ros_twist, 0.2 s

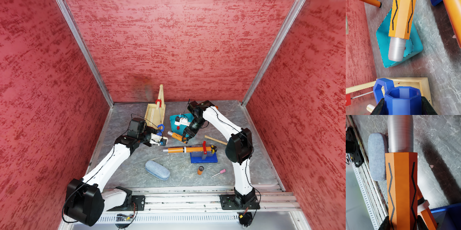R 300 -19 166, -33 53 -78, 73 -39 -57, 28. L 321 137 188, 54 -55 -64, -65 20 -73, 37. Camera -116 51 888, 64 0 -77, -1 -100 0

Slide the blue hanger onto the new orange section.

right_twist: {linear: {x: 0.109, y: -0.018, z: -0.017}, angular: {x: -0.19, y: -0.30, z: -0.07}}
right_gripper: {position: 0.000}
left_twist: {linear: {x: -0.040, y: 0.052, z: -0.068}, angular: {x: 0.09, y: 0.00, z: 0.30}}
left_gripper: {position: 0.000}
